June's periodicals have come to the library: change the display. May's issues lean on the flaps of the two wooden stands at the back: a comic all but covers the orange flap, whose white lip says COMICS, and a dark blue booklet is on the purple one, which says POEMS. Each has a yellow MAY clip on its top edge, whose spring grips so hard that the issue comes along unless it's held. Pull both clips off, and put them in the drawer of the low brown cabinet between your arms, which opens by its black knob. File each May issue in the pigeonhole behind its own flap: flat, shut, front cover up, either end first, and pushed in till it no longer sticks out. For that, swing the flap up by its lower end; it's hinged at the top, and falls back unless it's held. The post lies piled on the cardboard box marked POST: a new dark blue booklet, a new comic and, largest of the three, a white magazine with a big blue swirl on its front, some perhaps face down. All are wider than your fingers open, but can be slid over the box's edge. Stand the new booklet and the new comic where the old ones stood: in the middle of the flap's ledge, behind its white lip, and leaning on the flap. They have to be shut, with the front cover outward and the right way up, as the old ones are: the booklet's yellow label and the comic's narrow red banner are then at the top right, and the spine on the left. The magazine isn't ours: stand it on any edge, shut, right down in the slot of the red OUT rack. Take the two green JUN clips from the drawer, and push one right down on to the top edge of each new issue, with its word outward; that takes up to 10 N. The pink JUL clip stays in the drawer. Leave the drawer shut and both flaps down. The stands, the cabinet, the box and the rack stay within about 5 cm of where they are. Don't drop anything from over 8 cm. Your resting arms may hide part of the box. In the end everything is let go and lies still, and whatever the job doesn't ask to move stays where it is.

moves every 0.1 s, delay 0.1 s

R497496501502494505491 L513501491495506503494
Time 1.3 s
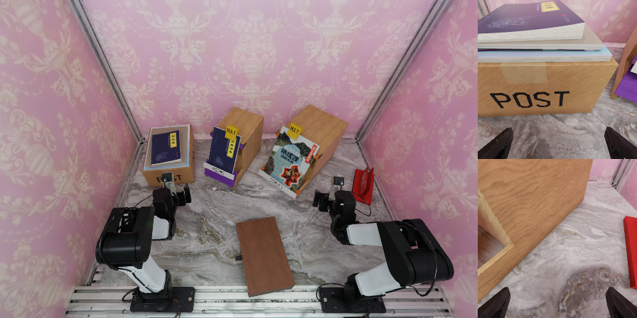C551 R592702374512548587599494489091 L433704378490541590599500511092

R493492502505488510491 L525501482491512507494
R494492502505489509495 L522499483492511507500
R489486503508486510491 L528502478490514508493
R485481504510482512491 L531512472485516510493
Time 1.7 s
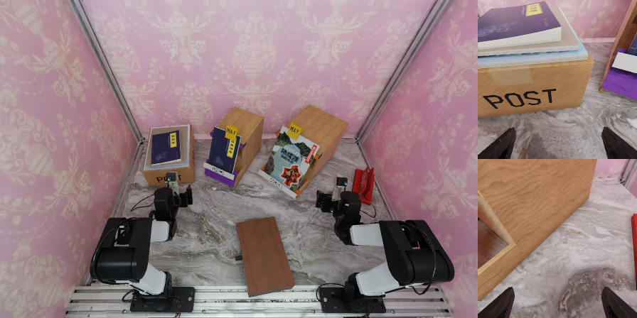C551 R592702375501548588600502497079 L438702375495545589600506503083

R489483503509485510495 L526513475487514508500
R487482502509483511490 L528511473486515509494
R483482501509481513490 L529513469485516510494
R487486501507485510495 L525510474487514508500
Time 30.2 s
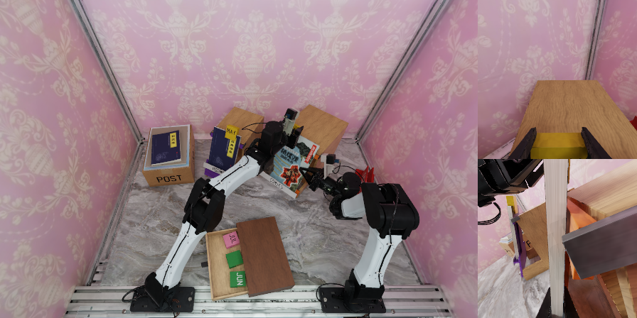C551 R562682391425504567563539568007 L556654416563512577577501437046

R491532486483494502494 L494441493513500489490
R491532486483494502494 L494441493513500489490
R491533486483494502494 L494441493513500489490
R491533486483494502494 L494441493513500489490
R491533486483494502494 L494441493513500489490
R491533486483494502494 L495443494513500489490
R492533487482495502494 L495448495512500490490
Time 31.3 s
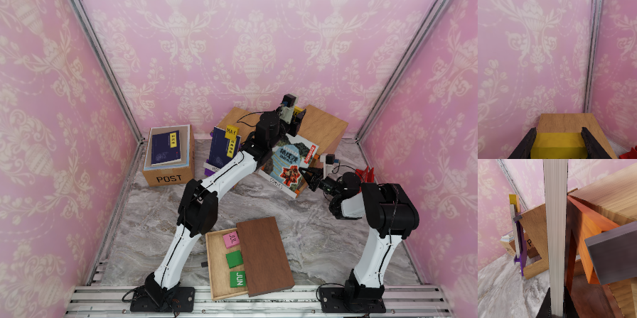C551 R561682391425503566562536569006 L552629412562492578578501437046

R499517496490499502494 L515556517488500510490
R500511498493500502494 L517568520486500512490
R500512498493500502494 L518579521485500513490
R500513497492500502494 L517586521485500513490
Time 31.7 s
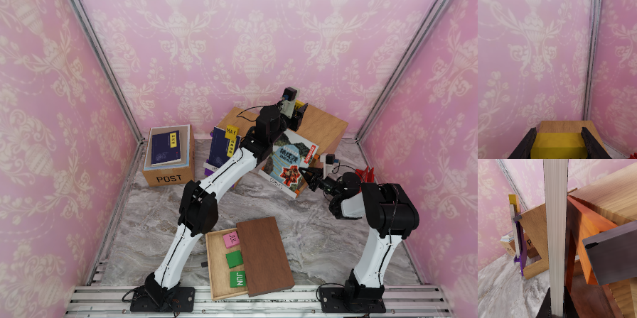C551 R561682391425504566562537569006 L553624413562492578578501437046

R500513497492500502494 L515583519486500512490
R499513497492500502494 L514573517488501510490
R499513497492500502494 L513566515490501508490
R499513497492499502494 L512564515491500508490
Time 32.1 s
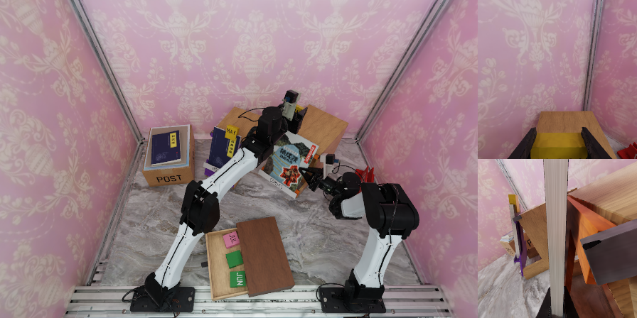C551 R561682391425504566562537569006 L553629413563498578578501437046

R499513497492499502494 L512563515491500508490
R499513497492499502494 L512563515491500508490
R497518494489498502494 L512563515491500508490
R496524491487497502494 L512563515491500508490
R494529488484496502494 L511552514494500505490
R493533486482495502494 L509539512496500503490
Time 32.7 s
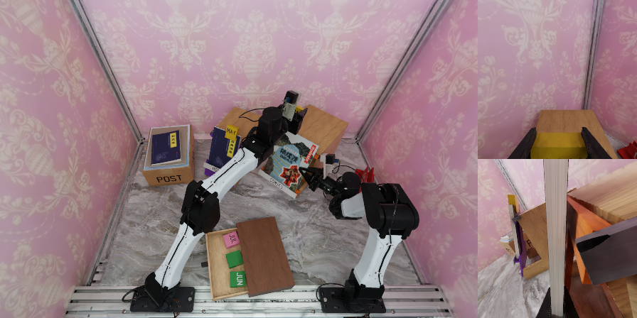C551 R561682391425504566562537569006 L554631414563499578578501437046

R493533486482495502494 L508532510497500502490
R493533486482495502494 L507524509499500501490
R493533486482495502494 L506518509501500500490
R493533486482495502494 L506514508501500499490
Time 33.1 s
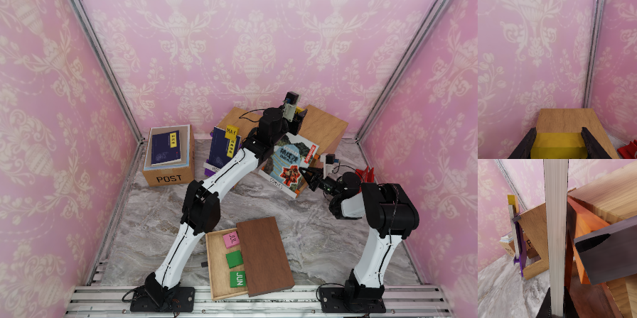C551 R561682391425504566562538569006 L554631414563498578578501437046

R493533486483495502494 L506514508501500499490
R493533486483495502494 L506518508
R493533486483495502494 L507523509
R493533486483495502494 L509526508502502506490
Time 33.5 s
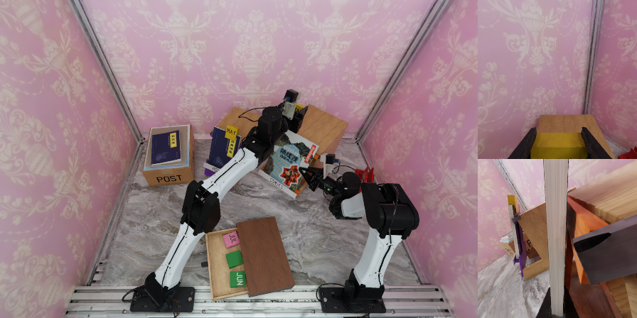C551 R561682391425504566562538569006 L554628414563494578578501437046

R493533486483495502494 L510527506506504511490
R493533486483495502494 L510529506505504510490
R493533486483495502494 L509530508503503508490
R492533486483495502494 L506530510496500501490
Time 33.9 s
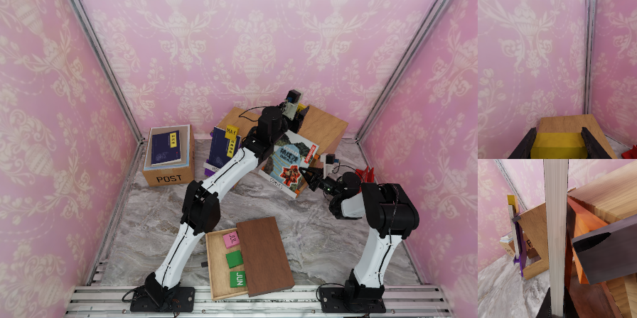C551 R561682391425504566562538569006 L555627413565493576576509436046

R493533486483495502494 L504531513491498496490
R493533486483495502494 L502531515487496492490
R492533486483495502494 L500531516484495489490
R493533486483495502494 L501532515487495492490
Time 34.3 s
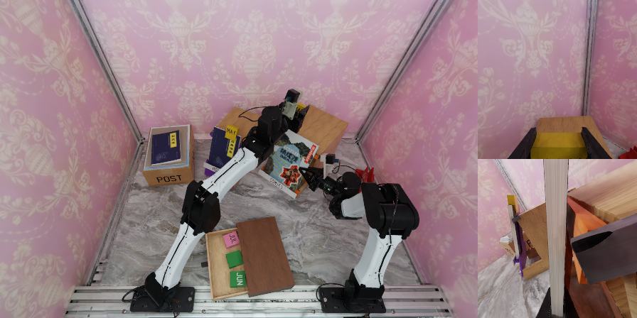C551 R561682391425504566562538568006 L554626413563493577577500436046

R492533486483495502494 L503531513490497495490
R492533486483495502494 L507532510497500503490
R492533486483495502494 L509532508502502509490
R492533486483495502494 L509532508502502509490
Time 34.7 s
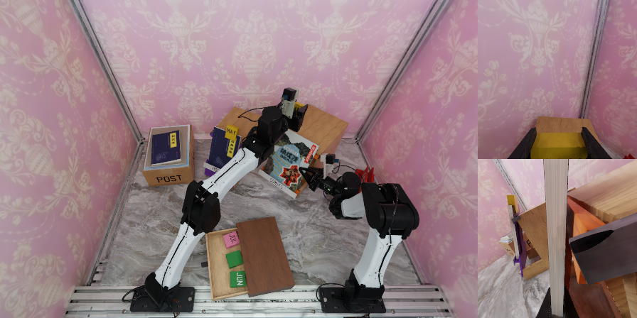C551 R562682391425504566562538568006 L553626414562493578578495438046

R492533486483495502494 L509532509501501508490
R492533486483495502494 L508532510499501506490
R492533486483495502494 L507532510499501505490
R492533486483495502494 L507532510498501504490
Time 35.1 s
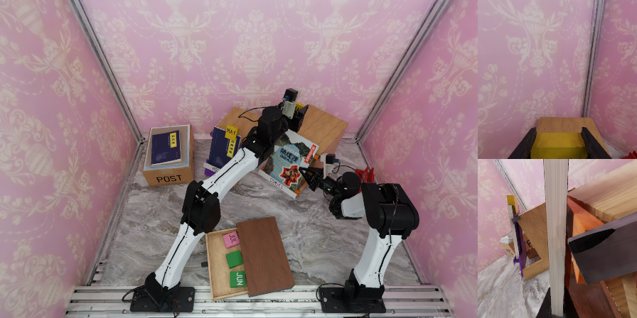C551 R562682391425504566562538568006 L554626413562493578578499437046

R492533486483495502494 L507532510498501504490
R492533486483495502494 L507532510498501504490
R492533486483495502494 L507532510497500504490
R492533486483495502494 L507532510497500504490
R492533486483495502494 L507532510497500504490
R492533486483495502494 L507533510497500504490
R492532486483495502494 L507533511497500504490
R492532485483495502494 L507532510497500504490
R492533485483495502494 L507532510497500504490
R492533485484494502494 L507532510497500504490
R492533486484494502494 L507532510497500504490
R492532485484494502494 L507532510497500504490
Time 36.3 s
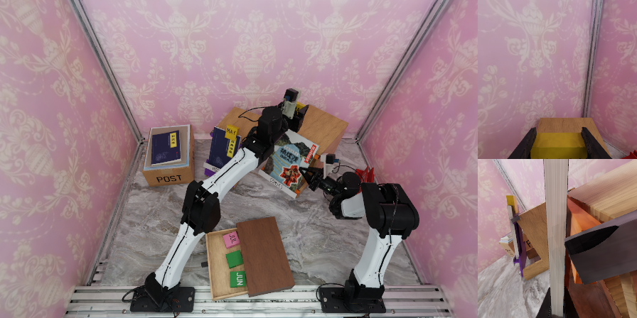C551 R562682391425504566562539568006 L554627414563493578578500437046

R492532485484494502494 L506529509497500503490
R492532485484494502494 L503518506
R492532485484494502494 L500505502
R492532485484494502494 L498496500
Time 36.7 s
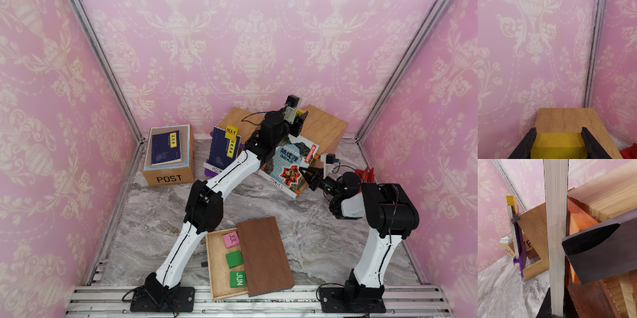C551 R562683391425504566562539568006 L556635416563498578578501437046

R492532485484494502494 L498496500
R492532485484494502494 L498496500
R492532485484494502494 L498496500
R492532485484494502494 L499496499
R492532485484494502494 L499496499
R492532485484494502494 L499496499
R492532485484494501494 L491503488497503505490
R492532485484494501494 L484511477494505511490
R492532485484494502494 L484508475494505512490
R492532485484494502494 L479492468496506510490
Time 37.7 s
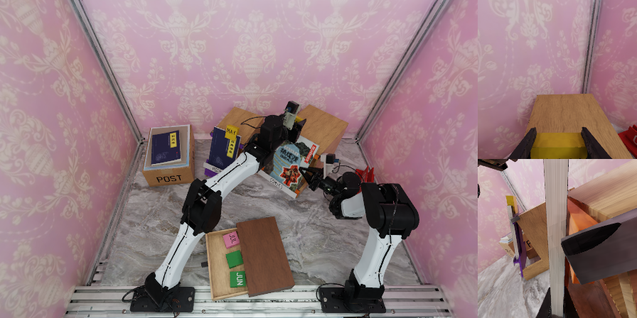C551 R562683391425504566562539568006 L554646412565511575575504434046

R492532485484494501494 L475485465497506510490
R492532485484494501494 L473493465495506511490
R492532485484494502494 L472499466494506512490
R492532485484494502494 L471507465493506513490
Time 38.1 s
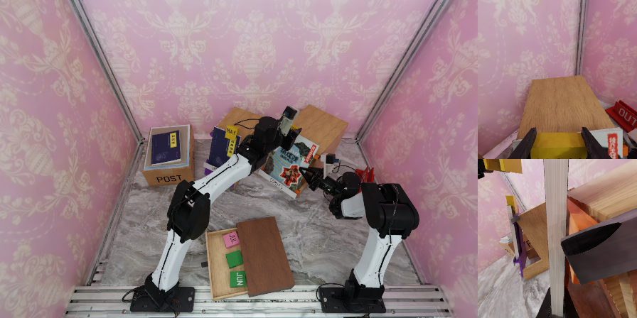C551 R562683391425504566562539568006 L548644402568520571571508430046

R492532485484494501494 L470516463492507515490
R494524489488496501494 L470517461492507515490
R497516493492498501494 L470516461492507514490
R500509496496499501494 L469515460492507513490
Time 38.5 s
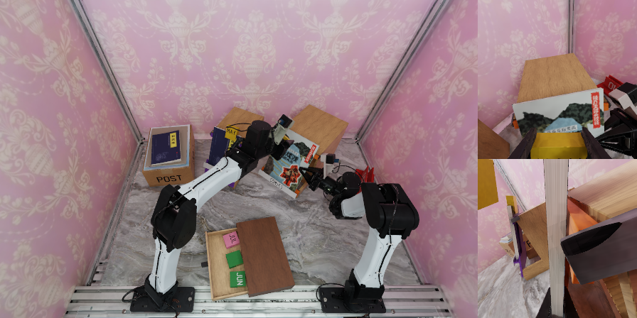C551 R562683391425504566562539568006 L541651391568536564564512424046

R499509496496499501494 L476509471495505510490
R500503497498500499494 L475510470495505510490
R500497498500500498494 L474512468494505510490
R500491498503500497494 L469518462492506512490
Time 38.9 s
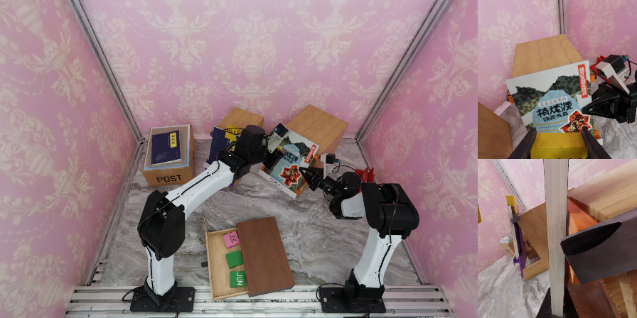C551 R562683391425504566562539568007 L535656383567546558559514420046

R500491498503500497494 L475510470494504509490
R499485498505500495494 L475510470495504509490
R499479497507500494494 L474514467494505510490
R499473497509500493494 L469520461492506512490
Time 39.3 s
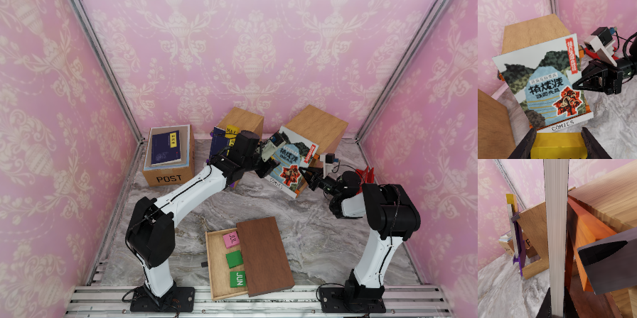C551 R561682391425506566564536568006 L528661375565555553554516417046

R500475497508499495494 L475513469494505509490
R501477498508500497494 L475513469494505509490
R501478499507500499494 L473515466493505510490
R501479499507500499494 L469521460492505512490
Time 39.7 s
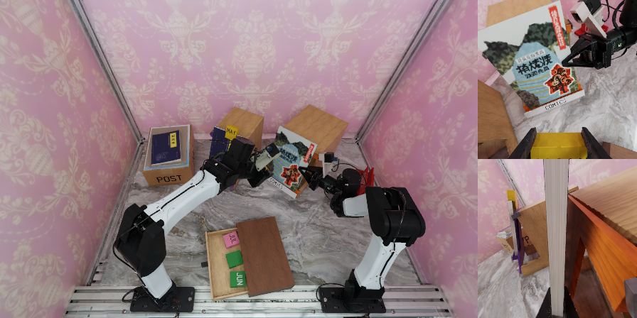C551 R561681390425509566565533569006 L522665366562564546548516414046

R501479499507500499494 L474515468493504509490
R502479499507500500494 L474515467493505509490
R502480500507500500494 L473517465493505510490
R502480500507500500494 L468523459491506512490
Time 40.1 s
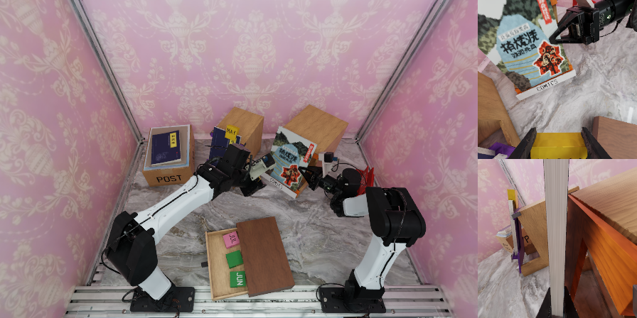C551 R560680390425509566565532569006 L516670358557571541543516411046

R502480500507500500494 L474517467493504509490
R502480500507500500494 L474517466493505509490
R502480500507500500494 L473519464492505510490
R502480500507500500494 L468523458491506512490
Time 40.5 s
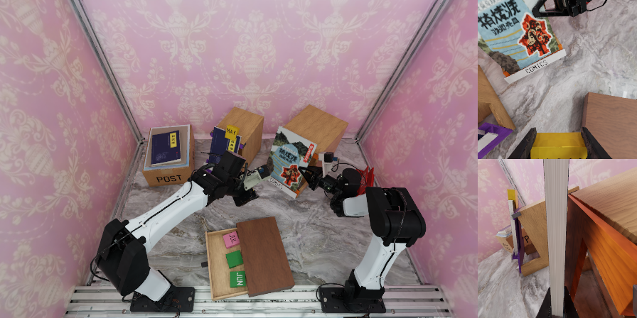C551 R560680390425509566565532569006 L509675350552578535537515409046

R502480499507500500494 L474517466492505509490
R501480499506500500494 L474519465492505509490
R500481500506500501494 L473521463492505510490
R500483500506500501494 L468526457490506512490
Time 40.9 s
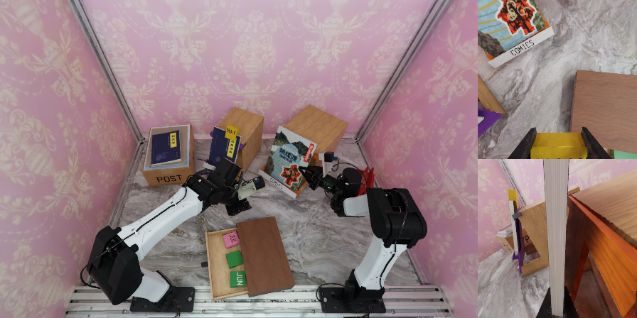C551 R560679390425509566565532569006 L503680342547584528532514406046

R500484500506500501494 L473519465492504510490
R500484500506500501494 L473519466492504510490
R500484500506500501494 L472523465492505511490
R501484500506500501494 L467528459491505513490
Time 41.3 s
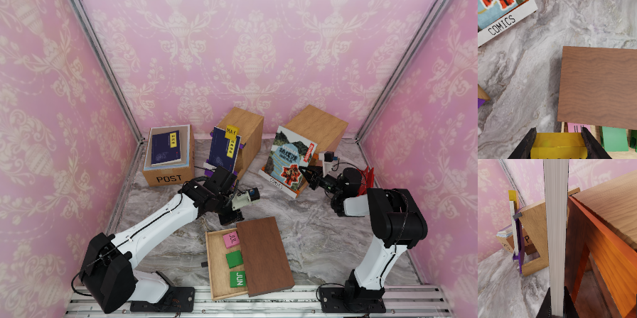C551 R560679390425509566565532569006 L497685335542588521527510404046

R501484500506500501494 L467532458491506513490
R501485500506500501494 L468534460492506513490
R500485500506500501494 L474527468493504511490
R500485500506499501494 L479526476495503508490
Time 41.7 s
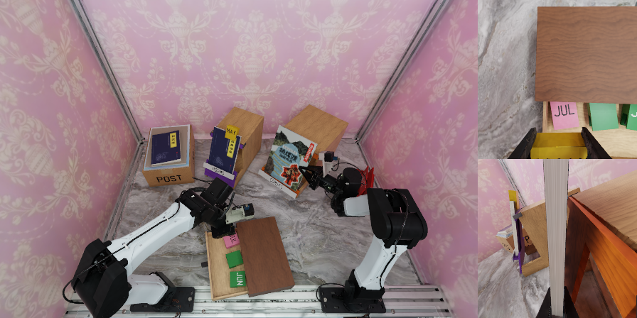C551 R560679390425509566565532569006 L490695325534593513521506402046

R500485500506499501494 L483524482496502506490
R500485500506500501494 L486520485497501505490
R500485500506500501494 L490518490498501503490
R500485501506500501494 L493516493
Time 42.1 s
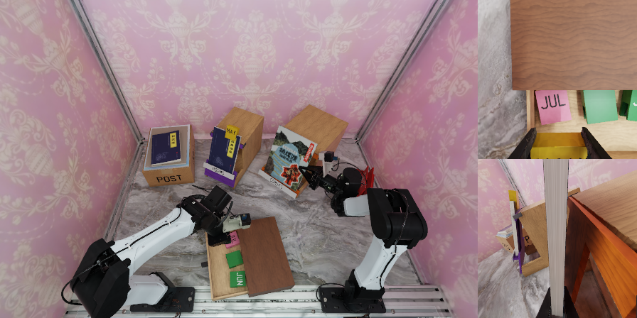C551 R560679390425509566565532569006 L487701323531595511519505402046

R500485500506500501494 L493518493
R500485500506500501494 L493514492498500503490
R500485500506500501494 L493513493498499503490
R500485500506500501494 L493514493497499503490
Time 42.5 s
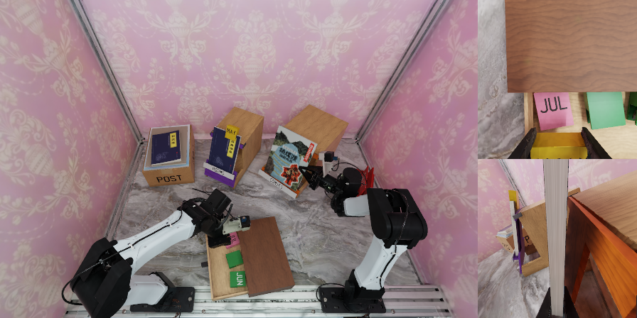C551 R560679390425509566565532569006 L488703323532594512518507402046

R500485500506500501494 L492517491496499504490
R500486500505500501494 L491517490496499504490
R500490500504500501494 L491516491496499503490
R500495500 L491514491497500503490
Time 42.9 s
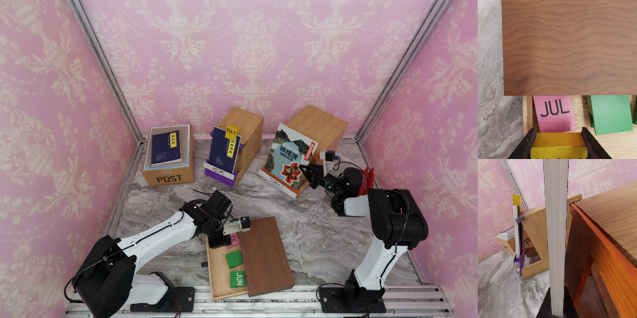C551 R560676390425506566565528571006 L487706323532594512518507402046

L492512491497499503490
L492509491496500503490
L492508491496499504490
L491508490496499504490
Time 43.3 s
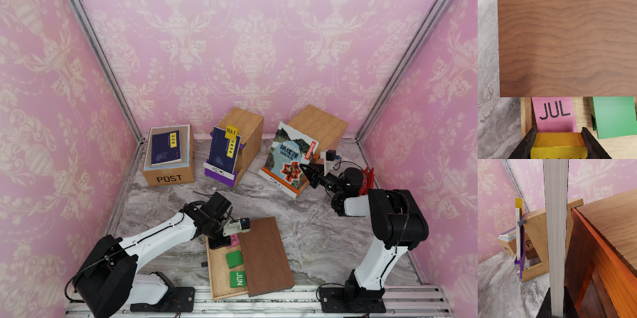C551 R560675390425504566565527571006 L488708323532594513518507402046

L492507490496499504490
L491506490496499504490
L491507490496499504490
L491507490496500504490
L491507490496500504490
L491507490496499504490
L491507490496499504490
L491507490496499504490
L491507490496499504490
L491507490496499504490
L492506490496500503490
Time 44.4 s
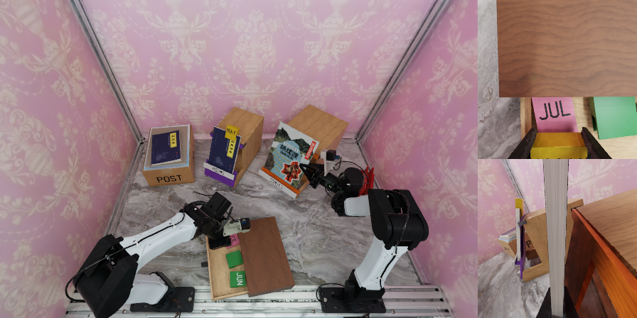C551 R560675390425504566565528571006 L487708323531594512518507402046

L493505492496500503490
L495502494498500502490
L497501496
L497501496
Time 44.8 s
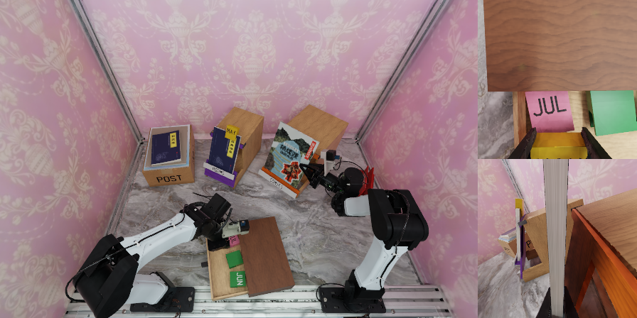C551 R560675390425505566565528571006 L486709321529595510518505402046

L498501496
L498501496
L498500497
L497500497
L497500497
L497500497
L498500497
L497500497
L498500498
L498500498
L498500498
R500494500501500498494 L495501497
R499488499502500496494 L491502497
R495478495503500495494 L488502496
R491465490505500495494 L488501497
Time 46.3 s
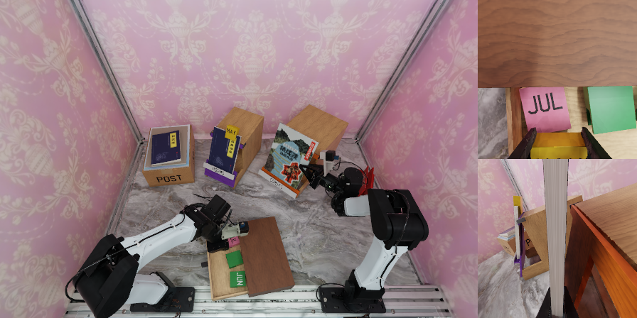C551 R560676390425507566565529570006 L484711320528596509518504402046

R487455484504500498494 L491499499
R482454480501500501494 L495498499
R486468483498500502494 L498497499
R487477483490501508494 L499503499
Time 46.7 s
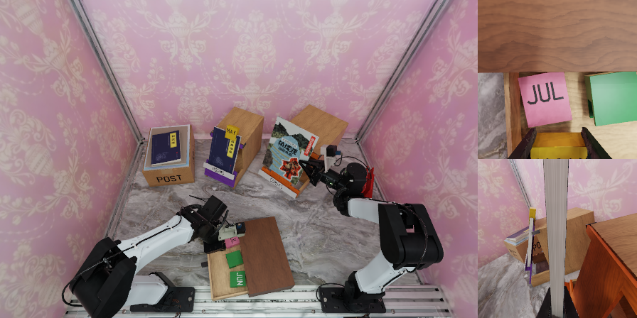C551 R555660384424503565564523574006 L482711320528596510518505402046

R488483483483502513494 L500509499
R488483482478502517494 L501513499
R488481481478502519494 L501516500
R490482483478502520494 L501514500
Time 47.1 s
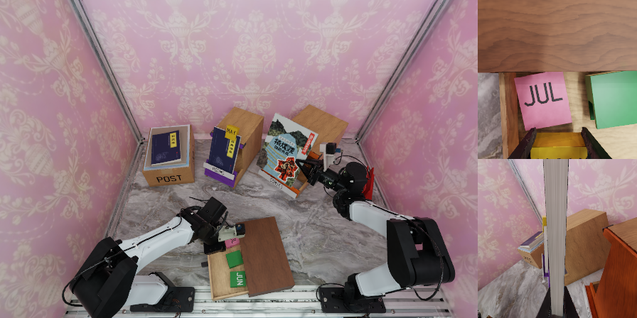C551 R551655380423503564559542569006 L483712320530595510518505402046

R491485484477502521494 L498513499
R491487484476502521494 L494513498498499503514
R492486484477502522494 L491513497497499504508
R492485484478502522494 L491501497497499504507
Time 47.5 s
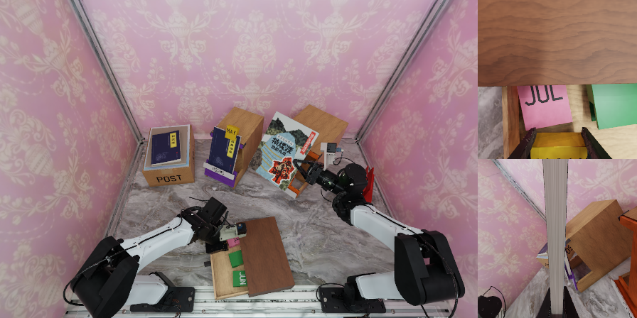C551 R547652375422502563548567557006 L485713321533594511518506402055

R492484485478502522494 L492487496497499504500
R493485486479502520494 L496467499
R495485487481502519494 L500453503500498498500
R497488490485502516494 L500457502500498498500
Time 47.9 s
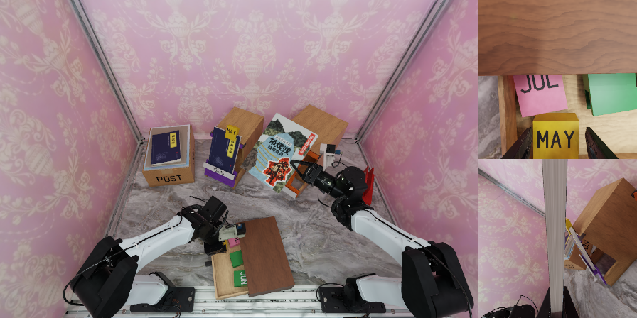C551 R544649371422499563533585542006 L484707321530595510518505402054

R497489489484502517494 L502465498497493493500
R495488487482502518494 L506470495493489487500
R497489489487502514494 L511471497491485481500
R500490493493502509494 L517471501492484477500
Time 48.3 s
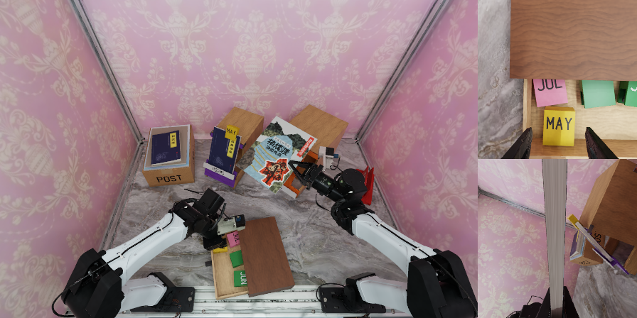C551 R541647368422498562519594527006 L485699321537592511526501403054

R504494497497502505494 L520473502492483476500
R504497498498502503494 L521475504492483475500
R503497498 L520478505491483474500
R503496498 L520477507491483473500
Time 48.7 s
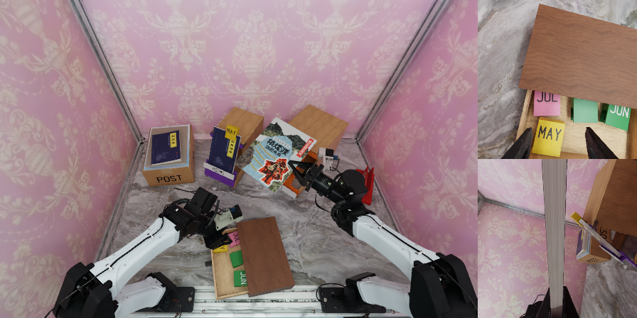C551 R541647368422497563515596524006 L489693321553584513541488410054

R503496498 L520476508492484472500
R503496498 L521473509493484472500
R503496498 L520471511493484472500
R503496498 L518470512493484472500
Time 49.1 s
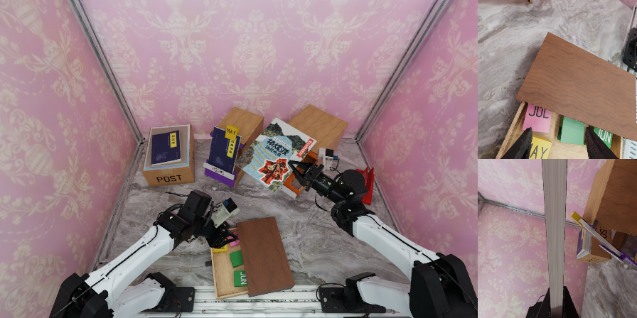C551 R541647368422497563515596523006 L494690322568572516551470419054

R503496498 L516469514494484471500
R503496497 L515468514494485471500
R502496498 L514466515494485471495
R501497498 L512463516495486471495
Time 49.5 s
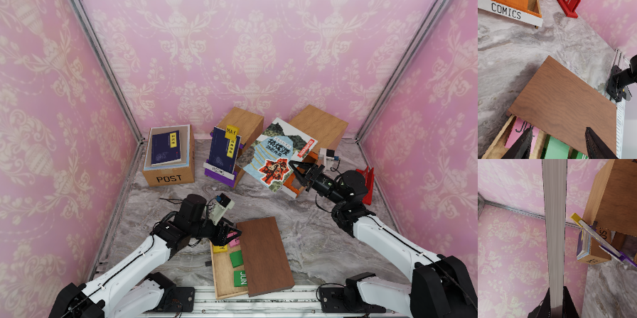C551 R542646368423497564515596524006 L497686324579557523555451432052

L510462516495486471500
L508461515495486470500
L507460515495486470500
L505459515496486470500
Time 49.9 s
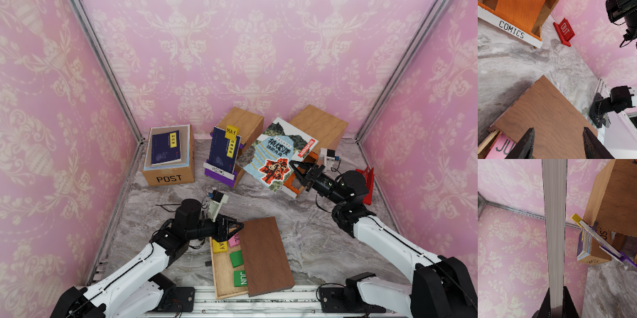C551 R542646368423497564515596523006 L499682327586540531551433446049

L503457516497485470500
L501457516497485470500
L500457515497485470500
L499457516497485470500
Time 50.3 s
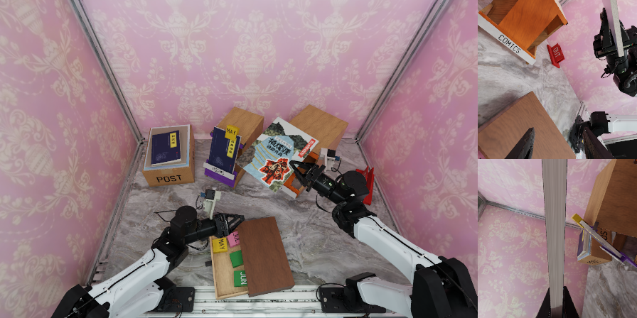C551 R542646367423496564515596524006 L501675330589522541539418458049

L497459516496485470500
L495459516496485470500
L493459516496485469500
L492459517496485469500
